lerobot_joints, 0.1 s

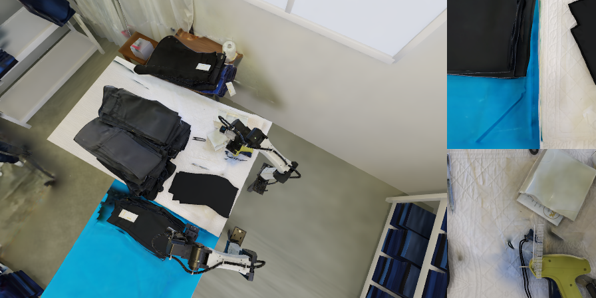R joints -14 77 97 -84 -7 -11, 273 -275 305, 45 1 -89, -2 -100 -2, 94. L joints 12 76 97 -84 7 12, 271 267 307, 45 -2 -89, -2 -100 1, 94. Camera 148 72 1364, 13 -26 -96, -89 -45 0
{"right_j1.pos": -13.5, "right_j2.pos": 76.7, "right_j3.pos": 97.0, "right_j4.pos": -84.0, "right_j5.pos": -6.8, "right_j6.pos": -10.8, "right_grip.pos": 100, "left_j1.pos": 12.3, "left_j2.pos": 76.4, "left_j3.pos": 97.3, "left_j4.pos": -84.5, "left_j5.pos": 7.0, "left_j6.pos": 11.8, "left_grip.pos": 100}

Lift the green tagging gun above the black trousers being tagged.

{"right_j1.pos": -14.0, "right_j2.pos": 76.7, "right_j3.pos": 96.0, "right_j4.pos": -83.9, "right_j5.pos": -8.0, "right_j6.pos": -16.0, "right_grip.pos": 65, "left_j1.pos": 12.3, "left_j2.pos": 76.4, "left_j3.pos": 97.3, "left_j4.pos": -84.5, "left_j5.pos": 7.0, "left_j6.pos": 11.8, "left_grip.pos": 100}
